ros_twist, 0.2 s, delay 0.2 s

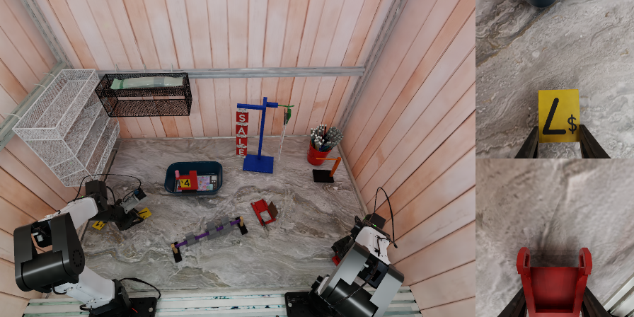R 126 -426 24, 2 -3 -100, -92 -39 0, 49. L 307 322 48, 32 -39 -87, -76 -65 1, 39. Camera -114 -51 893, 64 -2 -77, -3 -100 0

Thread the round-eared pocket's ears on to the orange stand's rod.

right_twist: {linear: {x: -0.008, y: 0.003, z: -0.007}, angular: {x: 0.02, y: 0.02, z: 0.00}}
right_gripper: {position: 0.044}
left_twist: {linear: {x: 0.000, y: 0.000, z: 0.000}, angular: {x: 0.00, y: 0.00, z: 0.00}}
left_gripper: {position: 0.034}
